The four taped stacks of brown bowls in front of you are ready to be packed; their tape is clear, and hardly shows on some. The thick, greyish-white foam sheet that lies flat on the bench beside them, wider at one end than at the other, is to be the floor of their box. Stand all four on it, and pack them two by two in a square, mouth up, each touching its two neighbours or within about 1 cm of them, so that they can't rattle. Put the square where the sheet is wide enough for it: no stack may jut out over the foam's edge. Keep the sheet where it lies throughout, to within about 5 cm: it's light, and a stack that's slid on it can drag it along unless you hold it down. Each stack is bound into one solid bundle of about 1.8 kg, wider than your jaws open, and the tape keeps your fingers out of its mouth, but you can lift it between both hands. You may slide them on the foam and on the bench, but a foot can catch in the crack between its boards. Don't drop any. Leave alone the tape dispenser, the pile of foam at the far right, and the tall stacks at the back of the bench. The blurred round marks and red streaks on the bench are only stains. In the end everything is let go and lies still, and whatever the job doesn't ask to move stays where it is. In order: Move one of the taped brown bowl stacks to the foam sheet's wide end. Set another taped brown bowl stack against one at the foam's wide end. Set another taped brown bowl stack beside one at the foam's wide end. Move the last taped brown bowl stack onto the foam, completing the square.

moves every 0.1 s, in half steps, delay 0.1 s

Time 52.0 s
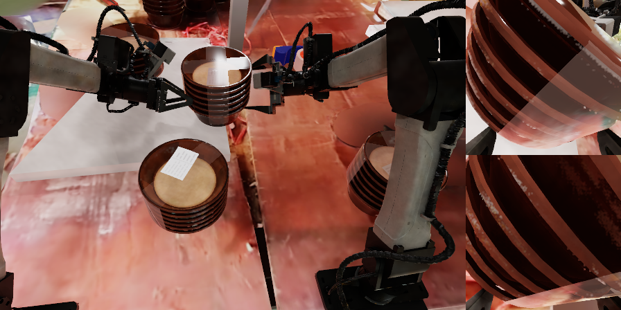C551 R517611396407532518490430571094 L485612385597523508520447417093

R346354417533420544500 L546326471589528475500
R357362411533422546500 L555336468587530476500
R369368407531426545500 L566342467587534476500
R376370403532428547500 L572344469587536476500
R380364403533428546500 L577338470590538477500
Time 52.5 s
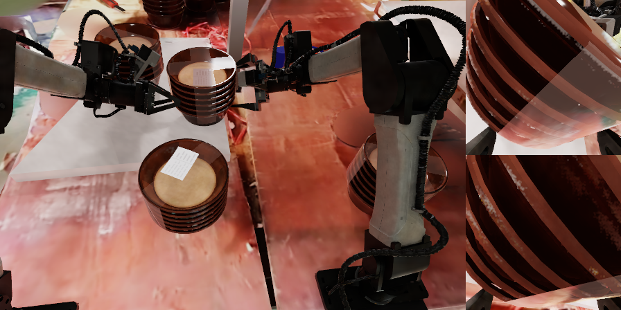C551 R510614399406532512485430570094 L478615385596524515526447419093

R383360404533430546500 L578336472589540475500
R384374406527434542500 L577352475581538477500
R383390408523436538500 L576370477573534479500
R393416423517446532500 L563402487560528484500
R406440439511456526500 L551432493549520490500
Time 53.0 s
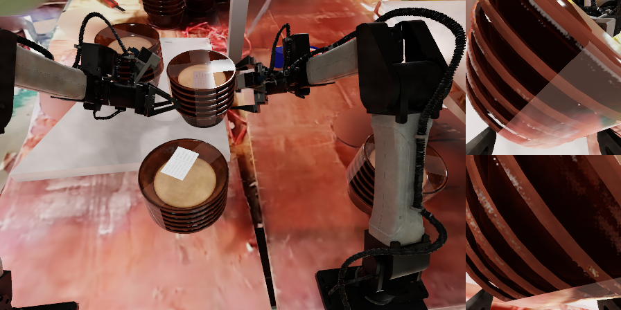C551 R509616399406532511485431571094 L478616385595525516527447420093

R429464461508470516500 L530464497536512495500
R450490483504482507500 L509498504521504500500
R470496495504488503500 L492508502515500503500
R490500507504494500500 L474520498511498503500
R503492514504494500500 L468514492511498503500
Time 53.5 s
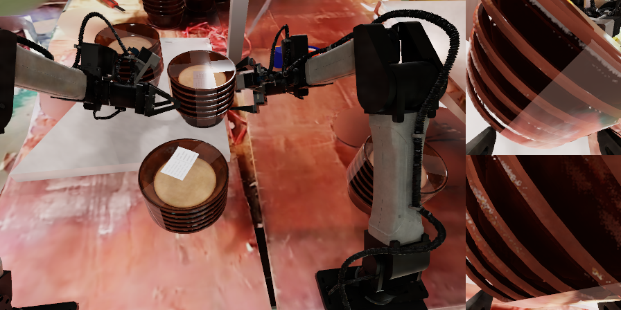C551 R509617400406532511485432571094 L478617386595526517529447420093

R514482522507496501500 L461506487513500502500
R511478521508496502500 L479498486514504501500
R506476520509496504500 L500488487518508500500
R504474520509496504500 L511484487520510499500
R500472521511498503500 L516482487520510499500
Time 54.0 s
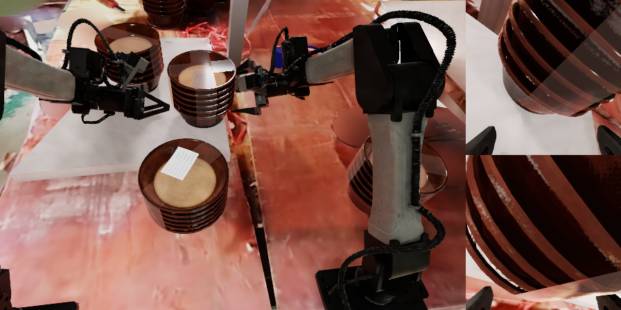C551 R510619400406534508482434573094 L470620386593529521534445423093

R500472521512498505500 L514480488520510499500
R500472521512498505500 L514482488517510498500
R501476520511498503500 L513480491517508498500
R500484513508500502500 L511478494514506497500
R500494504 L509476495512506496500
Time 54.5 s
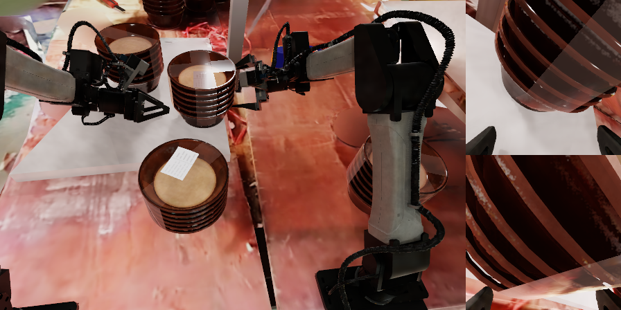C551 R510616402406532508483430570094 L470621385593529521533448422093

L509474500512504496500
L507478501510504497500
L505486502
L501496502
hold
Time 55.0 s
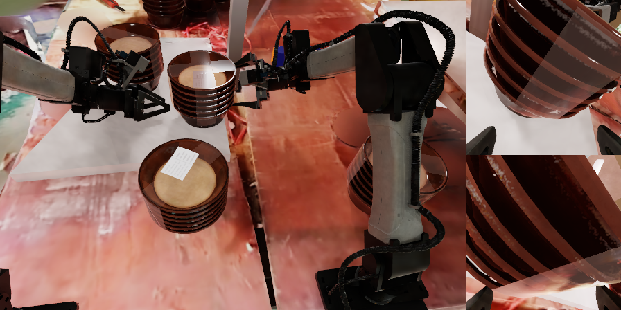C551 R510615402405532509483430569094 L472618384594526520531452418092

hold
hold
R499504498
R501504497
R501504497
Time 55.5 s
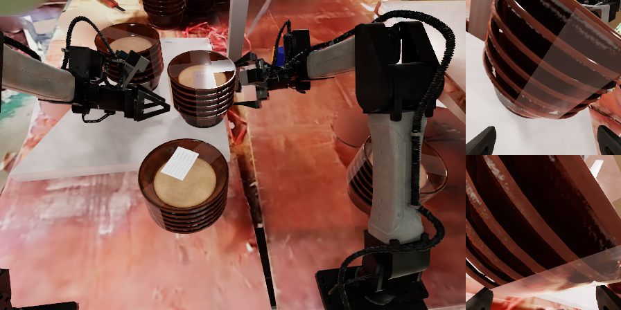C551 R510615403405531509483429568094 L472618384595526520530452418092

R513504502495514498500 L495502491516502505500
R525502509489528497500 L491500480537504510500
R539496497480552497500 L486502453556506515500
R549464499479570495500 L480500433569508520500
R542432489480584501500 L477496424578508524500
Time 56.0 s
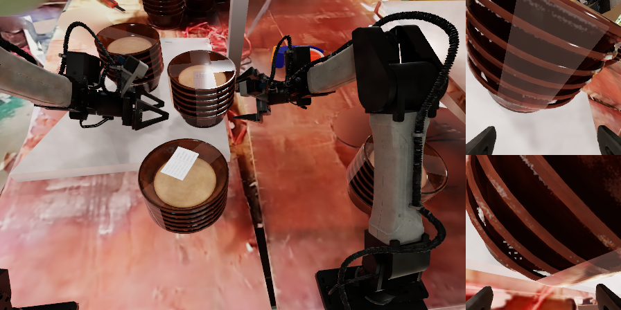C551 R513625397408536515490442581094 L471619378594526520528465410092

R528412492483592507500 L475498423582508526500
R510420485481596515494 L469500421582504526500
R494432480476596524494 L466504423581502525500
R492440481477598533495 L462506425582500526500
R497440486479602541500 L461506428582498526500
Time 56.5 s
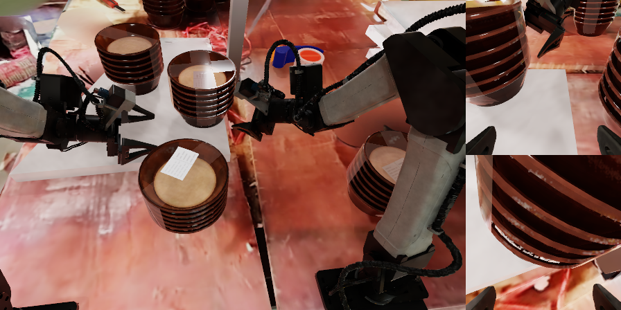C551 R515621384424545546532464588088 L468617358593527525522512403092

R495440491483602550500 L463504431583496528500
R492438493488602554500 L467504434586494529500
R486440503495590555500 L477508435584494530500
R482440509501580552500 L487512437581492532500
R483442518508560541500 L500516445567494528500
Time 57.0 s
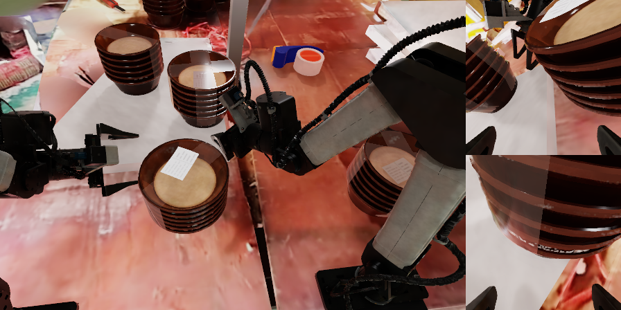C551 R507623373443545569573490567086 L464618339590525536516558420092

R481458519509542529500 L510516451555496523500
R488466533510530519500 L519518463534500518500
R489462547512522514500 L520522465518500513500
R485448553516516512500 L509518484507496510500
R481444553517512511500 L500516496501494506500
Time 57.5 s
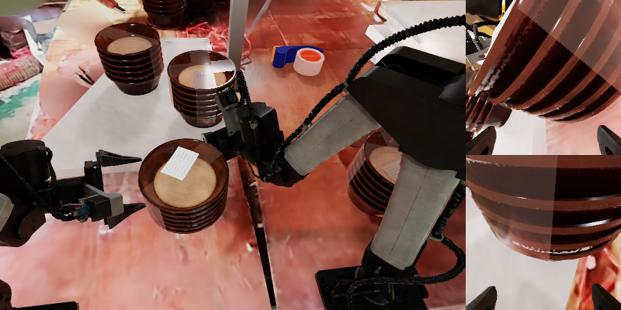C551 R504624372451543576584500554086 L468621328589524538506578437092

R480438552520506512500 L494514506500492504500
R479434550521502514500 L494514506497492504500
R475432559524494512500 L493516504496492505500
R470428566527488513500 L493518504493492504500
R462436577526480511500 L494518501493492504500
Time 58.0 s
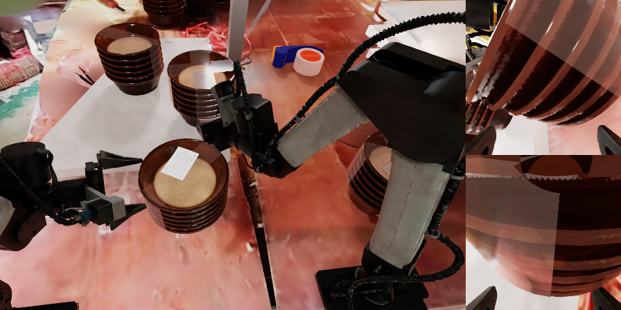C551 R501622378449540576584502555086 L468621328589524539505580440092

R449430586529472512500 L495516498494494501500
R437436595527464513500 L496512497494496501500
R430444594526460511500 L500504500
R433448586524464510500
R438450579522470507500
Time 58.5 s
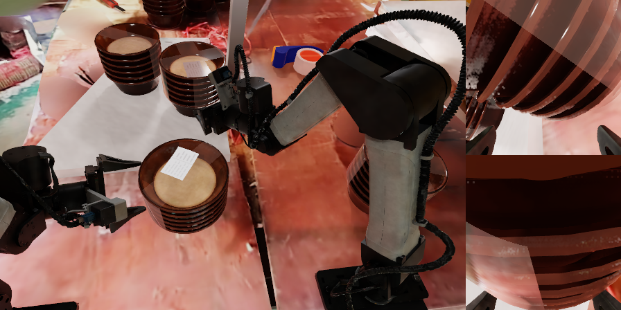C551 R496622393437535570575504566086 L467623328587526541505579439092

R448448564522478507500
R459448558521484505500
R468446547521490505500
R473446539521494505500
R477444533521498505500
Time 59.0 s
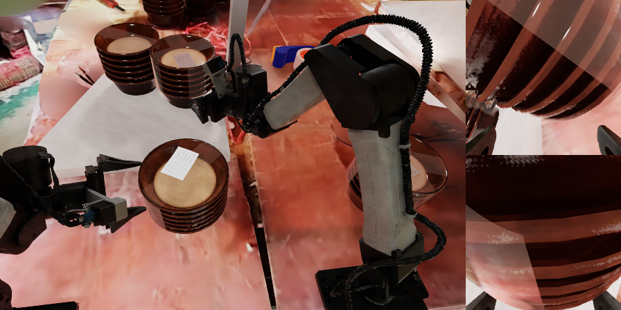C551 R491623401429533562567506574086 L467623328587527541506578438092

R476444531521500505500
R476442531522500504500
R476440531523500506500
R487446527519504506500
R500450521517506507500
R509452513517506507500
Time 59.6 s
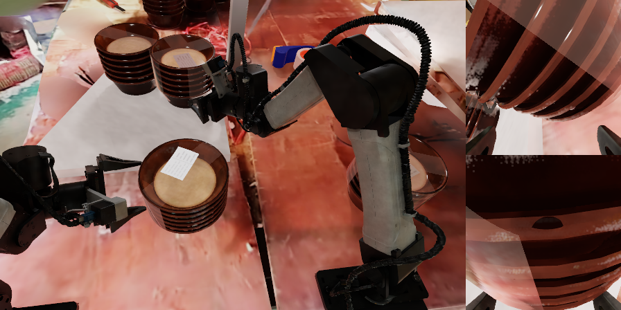C551 R491623401428533562567506574086 L468623328587526541506578438092

R520452503516506505500
R517452502516506505500
R510446506519506506500
R504428516523506508500
R501422520523504508500
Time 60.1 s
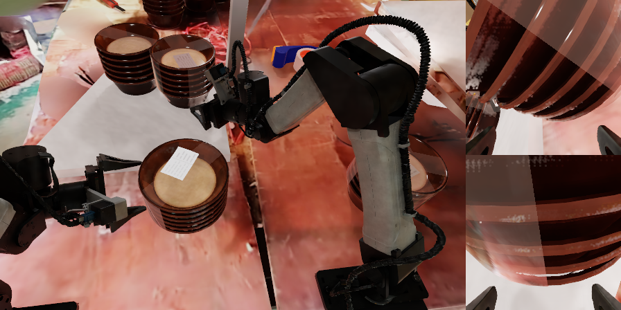C551 R493626399429535561567506574086 L468623328587526541506578438092

R503428519522506507500
R503428519520506508500
R502434517519504506500
R503452514514504504500
R506476511510504502500
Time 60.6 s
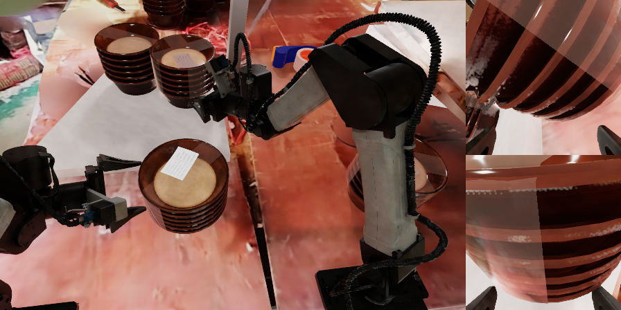C551 R492619400428529563567504574086 L468623327587526541506578438092

R502488508504502500500
R501492506
R501492506
R501492506
R500492504
R500492504
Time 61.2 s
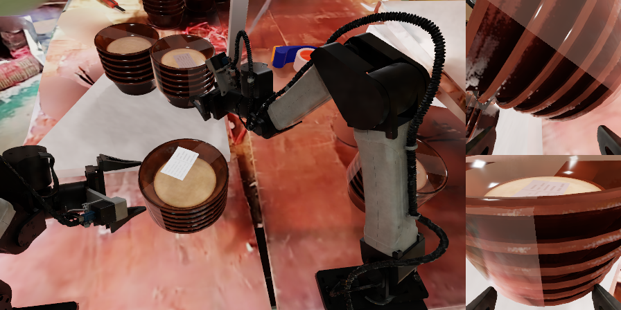C551 R492618401428528564567502574086 L468623328587526541506578438092

R500492504
R500492504
R500494504
R500494504
R500494504
R500494504
R500494504
R509494495
R518494488
R520498462493492504500
R520512435485482506500
R527538393469468505500
R527558359456454503500
R538564337449448502500
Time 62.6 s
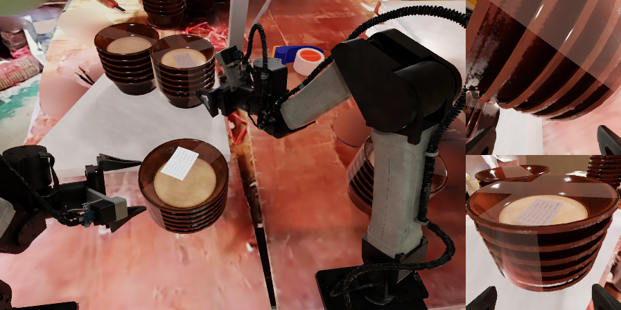C551 R498611395425524561564504577086 L468623328587526541506578438092

R542558328449446502500
R547564321446446501500
R549570315444444501500
R548574311442446502505
R547574307441448504505
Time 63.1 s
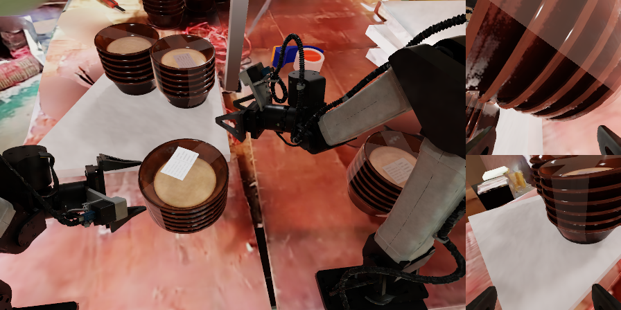C551 R509611371412528538544520587087 L468623328587526541506578438092

R538572303440448507505
R531568304440450507500
R515566308439452505500
R505562309438452503500
R487560328441454500500
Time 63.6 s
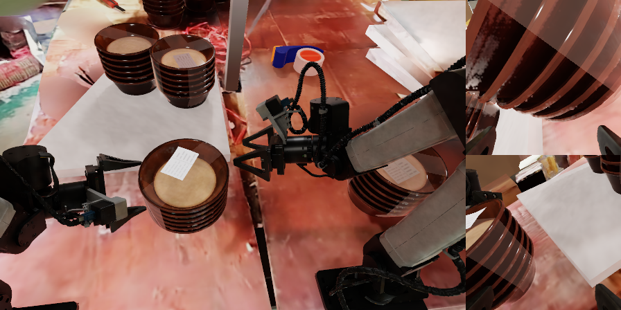C551 R516616345405529512524540589093 L468623328587526541506578438092

R476558340443456494500
R475550364451462492500
R481550383453468489500
R497548409458476489500
R504546427462482489500
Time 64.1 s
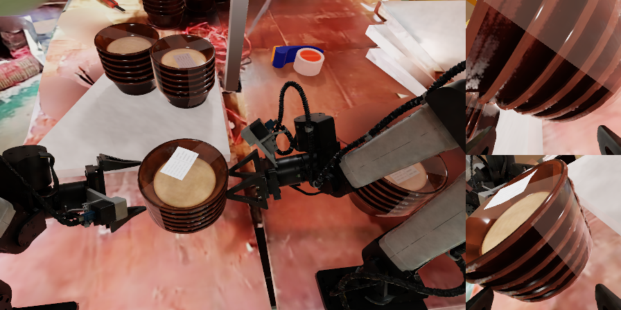C551 R510619328405529492507549587093 L468623328587526541506578438092

R511546440464488488500
R512544442465488489500
R512544442465488489500
R512544442465488489500
R515542447468490490500
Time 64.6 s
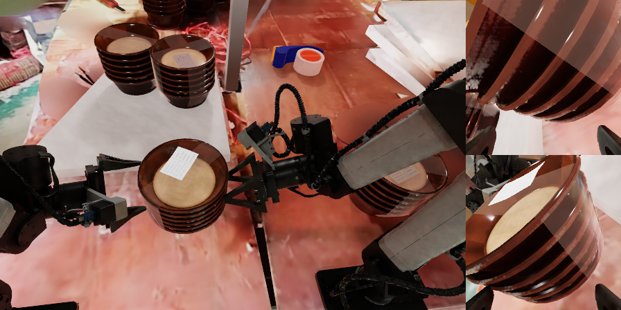C551 R509620325405529487504552585093 L468623328587526541506578438092

R513530461475494491500
R508516477484496495500
R503506489493496499500
R502502495
hold
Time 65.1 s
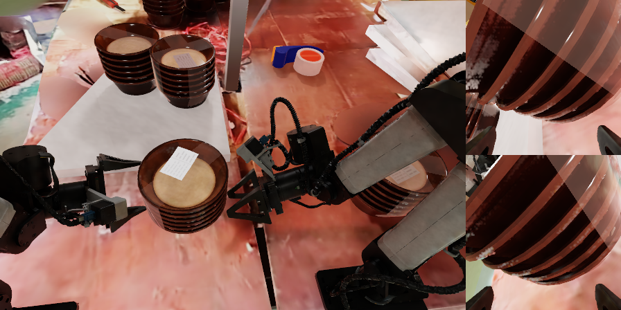C551 R510624319407530480504563578093 L468623328587526541506578438092

hold
hold
hold
R482500505 L513500500497500499500
R464502508 L529500498496498500500
R457492514509502504500 L536496492496502497500
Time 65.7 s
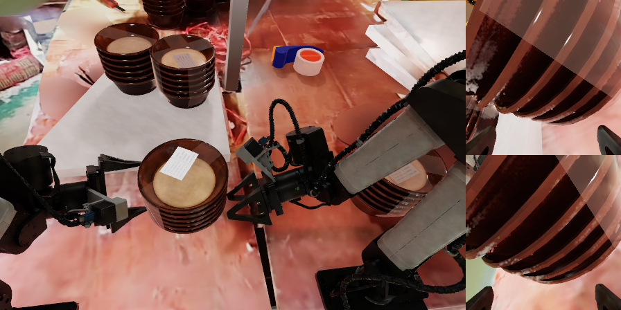C551 R510625318407530477502565576093 L469623327588526539505578437092

R455478531518504508500 L531492495500504496500
R456448544530504518500 L531478486509514491500
R452430546537500528500 L538464473515526485500
R447400542549490540500 L546444464524536481500
R441372538561482554500 L553426456532544479500
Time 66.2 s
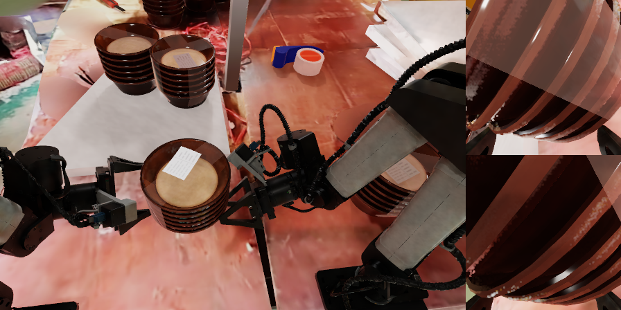C551 R507627317408532477505567574093 L473623326589527538504577436092

R443344533566476560500 L553404456535546477500
R442316527571472564500 L555382455539548475500
R444296523571472564500 L553362456537548476500
R444280519572470563500 L549350460537546476500
R445270520572468563500 L547338466540544477500
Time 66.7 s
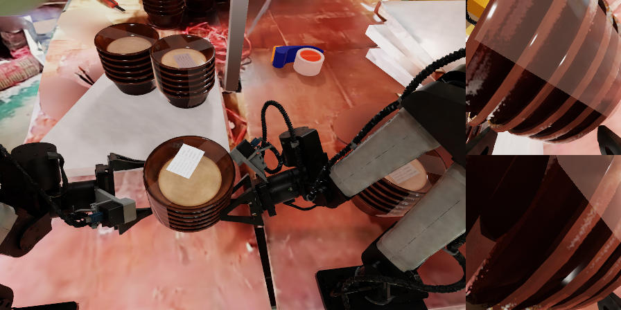C551 R507623318408532478506568573094 L474618325590525537504578438093

R444268523573468565500 L547334470541544476500
R442278531574464567500 L544338481544542476500
R440286537576462570500 L542342489549542476500
R432304547574458571500 L536354503550540475500
R427318555573456572500 L532364513551538477500
